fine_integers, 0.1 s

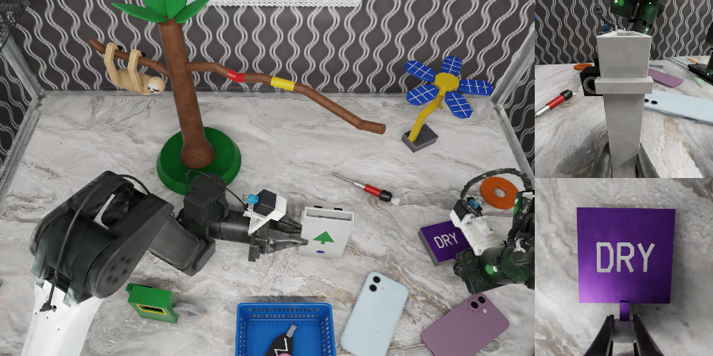R 284 -354 25, 33 9 -94, 27 -96 0, 18. L 329 -62 59, -12 -99 -8, -99 12 0, 20. Camera 0 4 714, 57 0 -82, 0 -100 1
28359,-35380,2485,-30163,-4214,-5412,1777,32915,-6167,5856,11735,-13219,10910,1991

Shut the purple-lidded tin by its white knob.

28263,-35384,2474,-30166,-4216,-5410,3994,32912,-6168,5857,11721,-13230,10916,12
